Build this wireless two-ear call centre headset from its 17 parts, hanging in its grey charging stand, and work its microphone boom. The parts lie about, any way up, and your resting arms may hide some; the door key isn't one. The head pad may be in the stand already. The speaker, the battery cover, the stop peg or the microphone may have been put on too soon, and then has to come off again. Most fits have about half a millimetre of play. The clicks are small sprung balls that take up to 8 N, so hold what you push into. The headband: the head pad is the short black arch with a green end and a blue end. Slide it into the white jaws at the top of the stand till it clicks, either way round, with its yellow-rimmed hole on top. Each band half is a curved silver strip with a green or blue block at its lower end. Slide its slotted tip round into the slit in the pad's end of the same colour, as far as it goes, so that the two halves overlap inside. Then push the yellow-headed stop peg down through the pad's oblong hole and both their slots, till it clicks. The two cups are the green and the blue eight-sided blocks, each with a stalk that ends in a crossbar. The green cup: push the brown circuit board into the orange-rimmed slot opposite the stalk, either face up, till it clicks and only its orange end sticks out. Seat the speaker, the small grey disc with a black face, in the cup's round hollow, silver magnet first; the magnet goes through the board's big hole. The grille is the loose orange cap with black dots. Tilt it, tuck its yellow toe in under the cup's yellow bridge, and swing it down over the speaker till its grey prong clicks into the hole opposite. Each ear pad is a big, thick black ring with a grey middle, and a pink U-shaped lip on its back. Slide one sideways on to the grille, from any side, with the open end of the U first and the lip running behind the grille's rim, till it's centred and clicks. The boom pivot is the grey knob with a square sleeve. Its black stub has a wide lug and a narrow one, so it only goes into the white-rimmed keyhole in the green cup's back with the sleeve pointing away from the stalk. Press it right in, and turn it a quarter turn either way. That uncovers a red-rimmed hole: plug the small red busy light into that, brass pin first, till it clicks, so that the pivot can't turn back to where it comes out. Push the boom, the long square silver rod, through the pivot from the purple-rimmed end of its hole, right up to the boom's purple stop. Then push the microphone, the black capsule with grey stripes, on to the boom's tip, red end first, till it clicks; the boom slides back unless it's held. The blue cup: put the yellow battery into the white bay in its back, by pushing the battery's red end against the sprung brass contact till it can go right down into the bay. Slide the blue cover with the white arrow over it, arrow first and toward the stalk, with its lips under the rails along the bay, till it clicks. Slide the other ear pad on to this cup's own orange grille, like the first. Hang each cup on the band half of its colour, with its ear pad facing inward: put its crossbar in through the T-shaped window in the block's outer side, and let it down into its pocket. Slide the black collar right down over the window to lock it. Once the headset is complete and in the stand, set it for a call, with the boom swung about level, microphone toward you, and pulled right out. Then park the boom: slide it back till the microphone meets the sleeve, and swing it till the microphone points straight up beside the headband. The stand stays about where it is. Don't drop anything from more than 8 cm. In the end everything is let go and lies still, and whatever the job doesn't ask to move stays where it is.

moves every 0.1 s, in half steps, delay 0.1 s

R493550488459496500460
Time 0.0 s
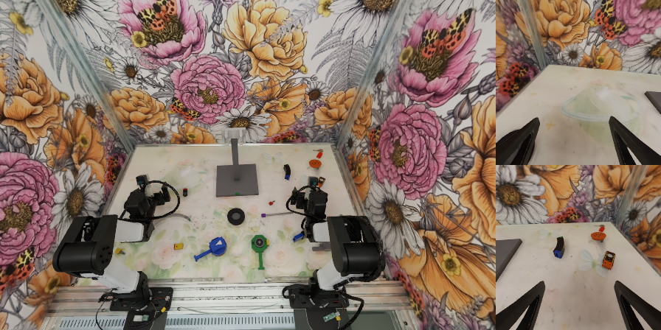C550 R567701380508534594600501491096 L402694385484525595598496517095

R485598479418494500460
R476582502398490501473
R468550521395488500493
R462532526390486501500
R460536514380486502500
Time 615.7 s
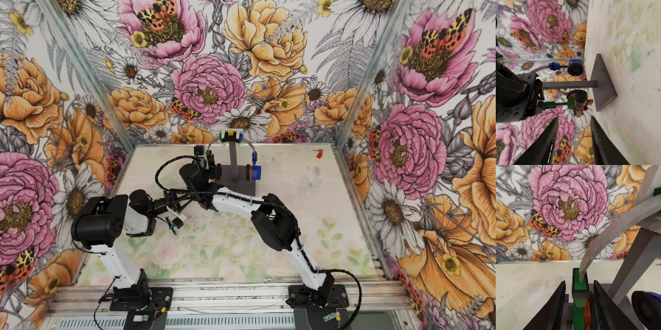C550 R464667399508511599600498493040 L445693369589504544497600498045

hold
hold
hold
hold
R499500498501500502495
R499500498500500500495
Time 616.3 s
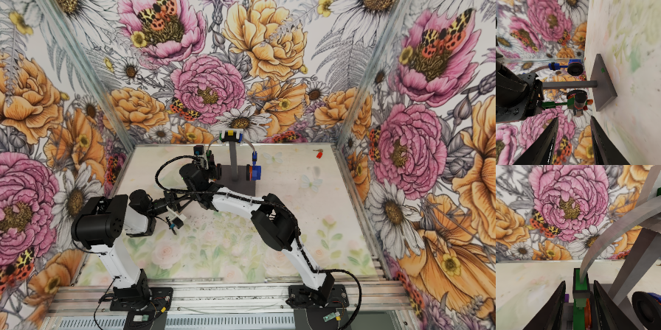C550 R464667399507511599600498493038 L445693369589504544497600498045

R499500498500500500494
R499500498500500500494
R500500500501500502494
R500500500501500502494
R500500500500500500494
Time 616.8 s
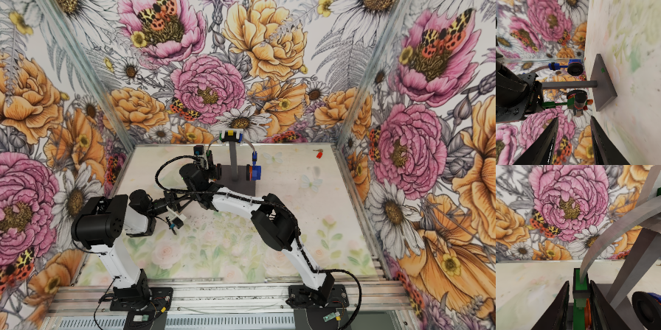C550 R464667399507511599600498493028 L445693369589504544497600498045

R499500498500500500494
R500500500500500500494
R500500500500500500494
R500500500498500501494
R500500500498500501494
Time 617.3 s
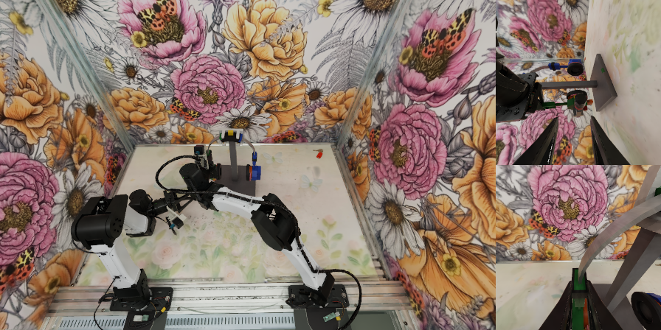C550 R464667399507511599600498493021 L445693369589504544497600498045

R500500500498500501495
R500500500500500500495
R499500498500500500507
R499500498
R500500500
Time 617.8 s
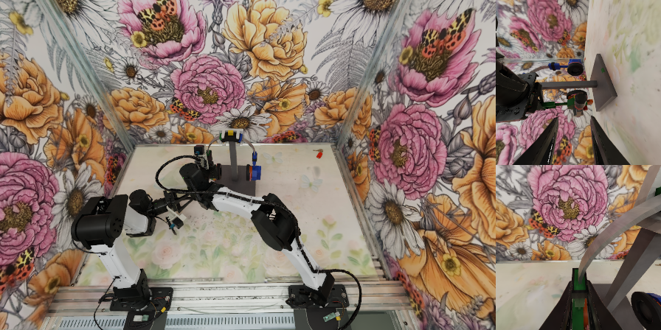C550 R464667399508511599600498493020 L445693369589504544497600498045

hold
R500502500501500502500
R498504501
R498510501
R500512500
R498516501
R500520500
R500526500
R500532500499500498500
R500538500
R501542502496500495500
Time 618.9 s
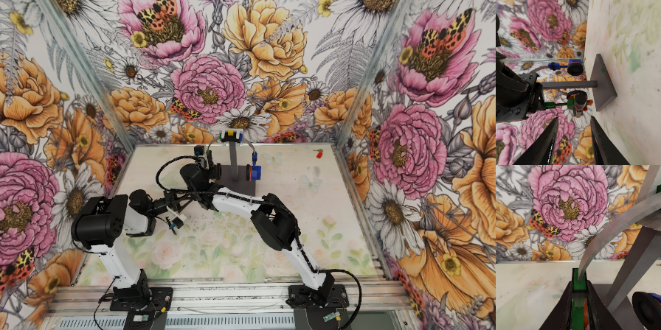C550 R464668399507511599600499493020 L445693369589504544497600498045

R501542502
R500530500499500498500
R499520498498500501500
R500518500
R500518500
R502520499
R500518500
R500518500
R500518500
R500518500
R502518499
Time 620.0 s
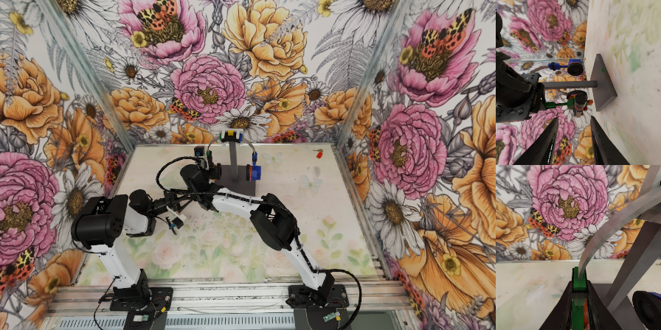C550 R464669399508511599600498492020 L445693369589504544497600498045

R500516500
R500510500
hold
hold
hold
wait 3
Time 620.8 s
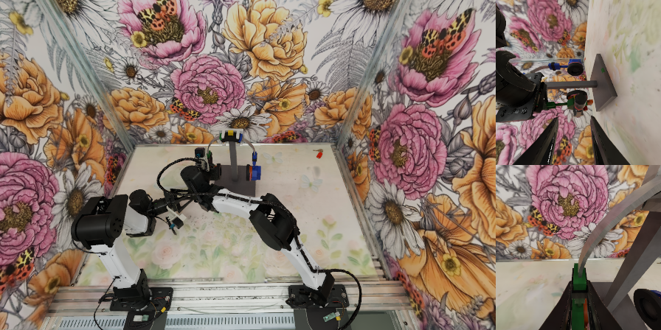C550 R464671399508511599600499493021 L445693369589504544497600498045

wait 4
R511480504504502499500
R522456508506506498500
R518460506506506498524
R514464504506504498524
R513468503504504499514
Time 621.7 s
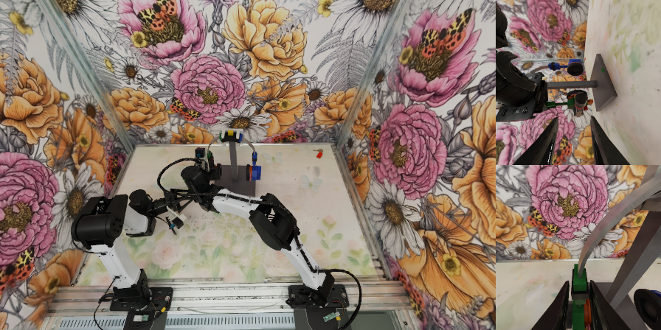C550 R464671399508511599600499492043 L445693369589504544497600498045

R508472501
R508474491
R509476480504506499500
R497474461503500500500
R485462450503492503500
